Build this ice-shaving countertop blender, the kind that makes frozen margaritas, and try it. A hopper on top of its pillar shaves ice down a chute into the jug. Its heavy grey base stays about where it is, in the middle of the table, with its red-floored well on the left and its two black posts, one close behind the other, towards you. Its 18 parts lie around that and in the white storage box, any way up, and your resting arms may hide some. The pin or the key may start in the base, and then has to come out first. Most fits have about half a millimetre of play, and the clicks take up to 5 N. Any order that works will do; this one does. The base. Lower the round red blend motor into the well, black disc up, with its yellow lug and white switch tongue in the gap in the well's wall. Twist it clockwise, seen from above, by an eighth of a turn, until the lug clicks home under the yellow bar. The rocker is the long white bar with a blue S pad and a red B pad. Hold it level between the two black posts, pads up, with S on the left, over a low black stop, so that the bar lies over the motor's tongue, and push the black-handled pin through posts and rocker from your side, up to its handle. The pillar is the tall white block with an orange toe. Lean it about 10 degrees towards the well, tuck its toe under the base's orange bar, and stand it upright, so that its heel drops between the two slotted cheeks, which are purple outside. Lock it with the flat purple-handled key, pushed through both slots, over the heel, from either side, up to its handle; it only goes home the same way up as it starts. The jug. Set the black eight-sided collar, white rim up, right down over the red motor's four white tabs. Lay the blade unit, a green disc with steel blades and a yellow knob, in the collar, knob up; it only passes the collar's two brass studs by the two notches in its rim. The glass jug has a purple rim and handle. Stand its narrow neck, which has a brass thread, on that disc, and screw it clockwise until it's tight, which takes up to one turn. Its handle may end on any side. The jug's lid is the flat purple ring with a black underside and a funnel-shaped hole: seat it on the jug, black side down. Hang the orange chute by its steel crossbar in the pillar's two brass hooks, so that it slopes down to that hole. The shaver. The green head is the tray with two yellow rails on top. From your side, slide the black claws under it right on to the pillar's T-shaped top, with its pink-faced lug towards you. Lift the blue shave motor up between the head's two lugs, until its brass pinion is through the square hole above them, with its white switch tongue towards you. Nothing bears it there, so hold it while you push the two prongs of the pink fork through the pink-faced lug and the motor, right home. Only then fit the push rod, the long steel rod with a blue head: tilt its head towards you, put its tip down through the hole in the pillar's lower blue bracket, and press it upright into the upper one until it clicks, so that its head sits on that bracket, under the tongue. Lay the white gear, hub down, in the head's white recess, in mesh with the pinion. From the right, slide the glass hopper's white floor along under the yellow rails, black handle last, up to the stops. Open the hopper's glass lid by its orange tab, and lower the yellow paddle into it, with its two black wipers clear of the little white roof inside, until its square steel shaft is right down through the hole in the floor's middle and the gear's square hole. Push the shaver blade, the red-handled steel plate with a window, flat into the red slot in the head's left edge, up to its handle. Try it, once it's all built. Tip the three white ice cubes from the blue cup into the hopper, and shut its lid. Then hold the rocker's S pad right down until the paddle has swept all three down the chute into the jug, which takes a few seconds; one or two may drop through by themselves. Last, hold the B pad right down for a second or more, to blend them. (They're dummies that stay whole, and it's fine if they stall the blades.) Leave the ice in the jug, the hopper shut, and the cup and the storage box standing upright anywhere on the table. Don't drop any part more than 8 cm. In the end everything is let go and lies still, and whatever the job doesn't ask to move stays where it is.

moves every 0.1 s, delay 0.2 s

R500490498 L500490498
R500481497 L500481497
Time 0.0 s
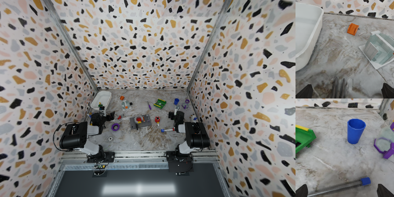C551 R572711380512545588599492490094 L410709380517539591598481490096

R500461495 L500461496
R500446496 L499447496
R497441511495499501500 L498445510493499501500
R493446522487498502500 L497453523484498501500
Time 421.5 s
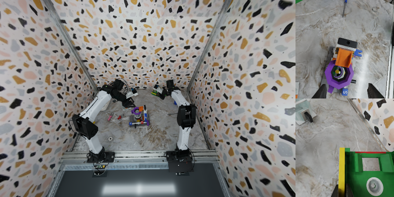C551 R526682413439567543543482588010 L476662369568573504531476408057

R488441468514484502490 L500497499487490495500
R489445473514486503490 L500497499490492496500
R488443470515486503490 L500497499490492496500
R488444467515485503490 L500496499489491495500
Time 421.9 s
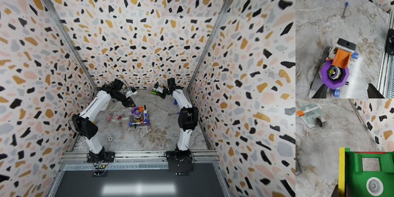C551 R525673407435564541534476591010 L476662369570571502538465414057

R488443462515484502490 L499495500488490494500
R489449469513486503490 L499495500491492495500
R489449466514486503490 L500494500491492495500
R489450463514486503490 L500493499490492495500
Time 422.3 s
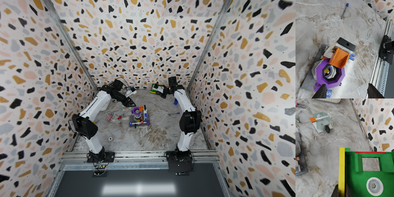C551 R522663400431561539524469592010 L476663369572569500544454423057

R489450457514485502490 L500492499489491495500
R490456463512487503490 L499493499492493495500
R490457461512487503490 L499494499491492495500
R490458459511487503490 L499493499490491495500
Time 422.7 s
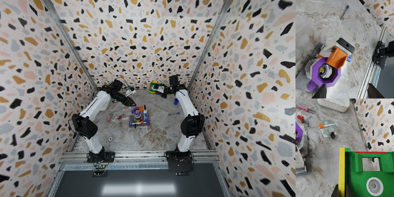C551 R520654393428558537515461591010 L476662369574567499549445432057

R488457453512487503490 L499490499489490494500
R488455448511487503490 L499489499488490494500
R489456445510488504490 L499490498487490494500
R490461445508489504490 L499490498487490494500
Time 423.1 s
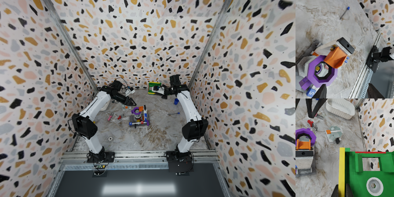C551 R518647384425557534507455589010 L476663368576565498552436443057

R491467445505490504490 L499491498487491494500
R492473444503491504490 L499491498487491494500
R493478444501491504490 L499490499487491494500
R495485457501493503490 L499491498491493495500
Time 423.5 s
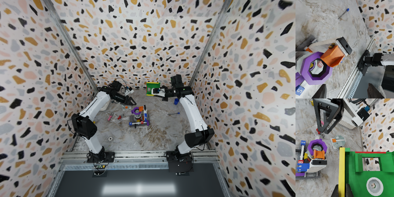C551 R515637370422554532500449586010 L476663368579561497554427458057

R496490456498493503490 L499491498491493495500
R496496454495493502490 L499491498490493495500
R495499446493493502490 L499491499488492495500
R497496456495494502490 L499491499491494496500
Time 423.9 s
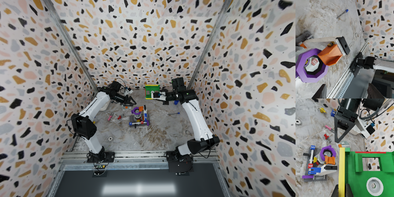C551 R513633358420553528496449586010 L476663368581558496555421472057

R497504458490496501490 L498492498489493495500
R497514461485497499490 L498492498487491495500
R496518465485497499490 L498492498488492495500
R498524467482498496491 L498490499486491494500
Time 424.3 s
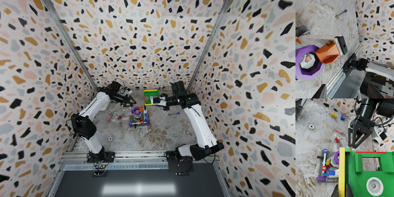C551 R512634347420556520492455589010 L476662367583555495554417485057

R499527469480500495490 L498490499483490493500
R498532472478501492491 L497491498480489493500
R498536477476502491490 L497492498478489493500
R493535492480503492490 L498496498479490493500
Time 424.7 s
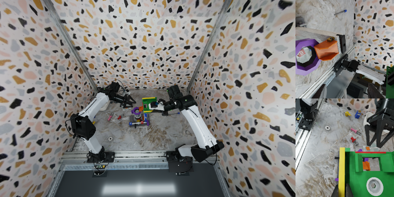C551 R510643339422563507488474596010 L475662367586551494551414505057

R487536506482504493491 L498501497480491493500
R488526508488503496491 L499500498486493495500
R486520512494502499491 L499499499489494495500
R485514511 L499498500492495495500
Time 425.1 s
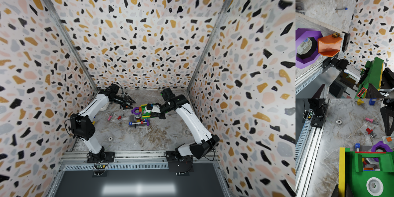C551 R507654337429570494488496599010 L475665366589545492546416529057

R486510509 L498498499494496496500
R490513508 L498495500497498497500
R495514507 L499492500
R498514506 L499492500
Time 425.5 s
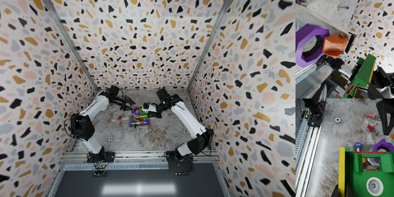C551 R503660341430571493490500599010 L475667366590543492542418540057

R498510504 L499492500
R499508504 L498492500
R499507503 L498492500
R499508503 L498492500
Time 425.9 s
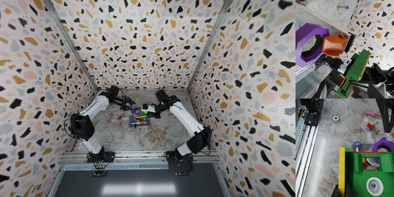C551 R502664343430571493490500599010 L475667366590542492541419541057

R500508503 L499492500
R500508503 L499492500
R500507502 L499493500
R501504501 L499493500
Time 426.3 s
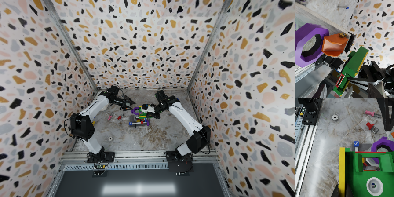C551 R501667344430571493490500599010 L475667366590542492541419541057

L499492500
L499492500
L498493500
R501500498 L498492500
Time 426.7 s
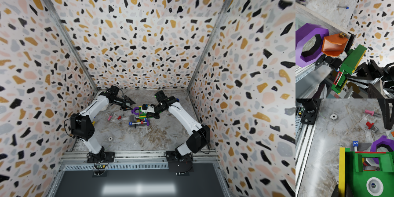C551 R501668344430571493490500600010 L475667366590542492541419541057

R501499498 L499493500
R500497498 L499492500
R500496498 L499493500
R500496497 L499493500
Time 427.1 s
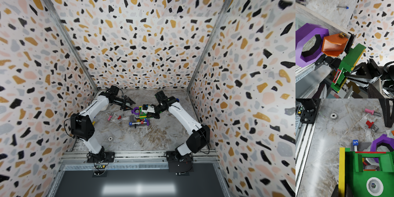C551 R502669345430571493490500600010 L475667366590542492541419541057

R499496497 L499493500
R499496497 L499493500
R499496497 L499493500
R499496497 L498493500
R499496497 L498493500
R499497497 L499493500
R500497497 L499493500
R500497497 L499493500
R500496498 L499493499
R500496498 L499493499
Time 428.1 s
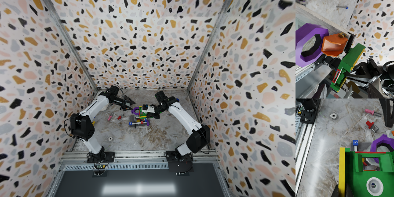C551 R502669345430571493490500599010 L475667366591541492541418541057

R500496498 L499493500
R500496498 L499493500
R500496498 L499493500
R500496498 L499493499
R500496498 L499493500
R500496498 L499493500
R500497498 L499494500
L499494500
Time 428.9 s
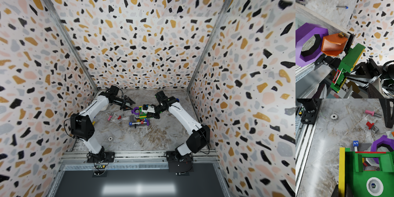C551 R502669344429570493490500599010 L475666366591541492541418541057

L499494500
L499494500
L499494500
R500503502 L499494500
R500505503 L499495500
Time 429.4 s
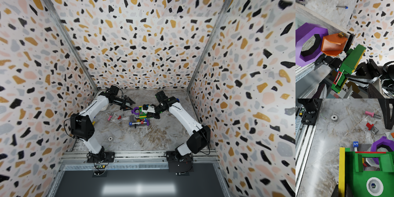C551 R502668344429570493489499599010 L475666366591541492541418541057

R499507505 L500497499
R499509506
R498509507
R498510508
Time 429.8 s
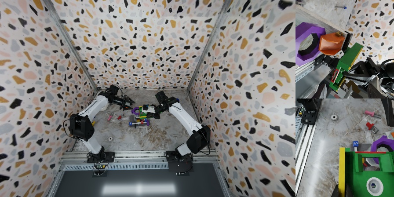C551 R502669344429570493489499599010 L474665366591541493540418540057

R498509507
R499508506
R499508504
R499508504
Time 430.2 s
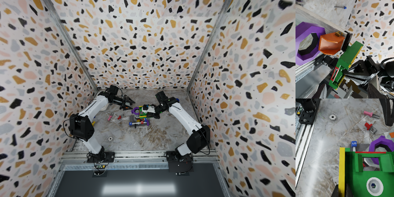C551 R502669345428570494489498599010 L474665366591541493540417540057

R498508503
R498508503
R498507503
R499507503
R499507503
R499507503
R498507503
R499507503
R499506503
R499505502
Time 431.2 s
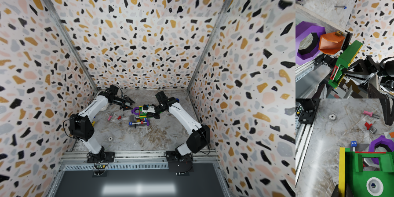C551 R502670346428570494489498599010 L474665366591541493540418540057

R499504502
R499504502
R499504502
R499505502
R499504502
R499504502
R499503502
R499503502
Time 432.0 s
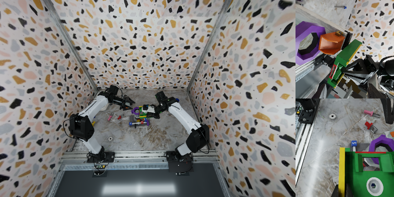C551 R501671346429570493489499599010 L474665366591541493540418540057

R499503502
R499503502
R499502502
R500502501
R500502500
R501502500
R501502500
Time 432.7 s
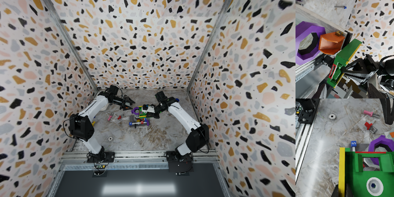C551 R501671346428569493489498599010 L474665366591541493540418540057

R501502503
R501501506500500500491
R502501506
R501501507
R501500509
R501500508
R501500508499502498491
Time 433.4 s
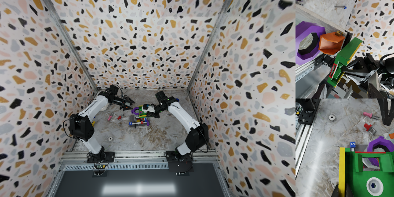C551 R501671348427568493488498599010 L474665366591541493540418540057

R501501510500502497491
R501501512500502497491
R500500500500500500491
R500500500500500500491
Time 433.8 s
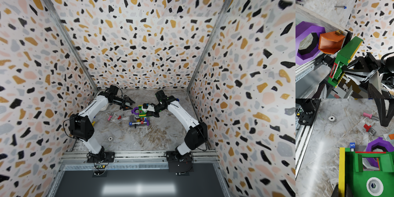C551 R501670348427568491488499599010 L474665366591541493540418540057

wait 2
R501502500502501498491
R502503499503501497491
R504503499503501497490
R506503501502501497491
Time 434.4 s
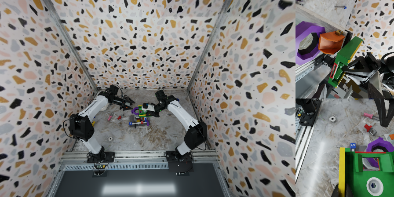C551 R500670348427568491488500599010 L474665366591541493540418540057

R505503501502501497491
R504503500502501497491
R504503500502501497491
R504503500501501497491
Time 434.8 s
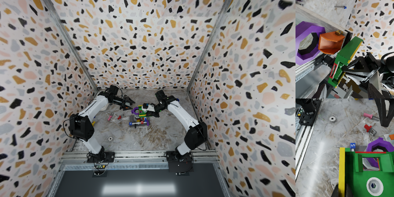C551 R501671348427568491487499599010 L474665366591541493540418540057

R504503500501501497491
R504503500501501497491
R504503500501501497491
R504503500501501497491
R504503500501501497491
R504502499501501497491
R503502499
R502502499
R502502500
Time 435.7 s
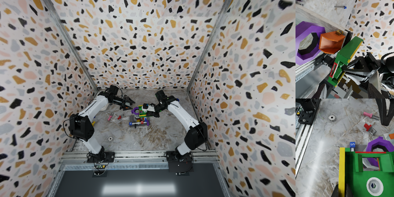C551 R501671348427568492487498599010 L474665366591541493540418540057

R502501500
R502501500
R502501500
R502501500
R502501500
R502501500
R502501500
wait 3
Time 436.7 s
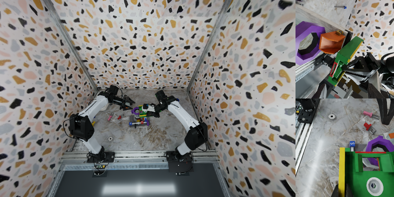C551 R501671348428569492487498599010 L474665366591541493540418540057

hold
R500501501
R500500502
R500500503
R500500503
R500500504
R500500505
R499500506
R499500506
R498500507
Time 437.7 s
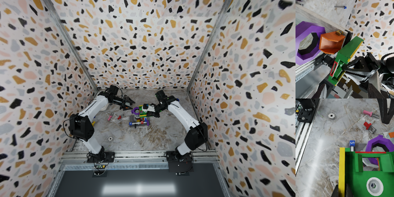C551 R502671348429570493487498599010 L474665366591541493540418540057

R498500508
R498500509
R499500510
R498500512
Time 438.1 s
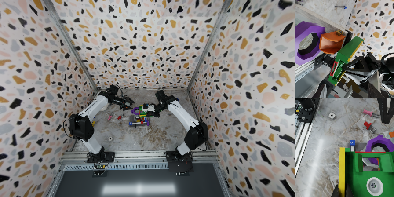C551 R502671348429570492487498599010 L474665366591541493540418540057

R498501513
R498501515
R498501517
R498501520
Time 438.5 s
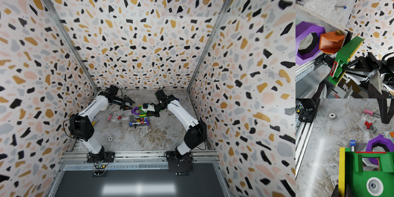C551 R501671349429570491487499599010 L474665366591541493540418540057

R500500500500500500491
R500500500
R500500496
R500500498
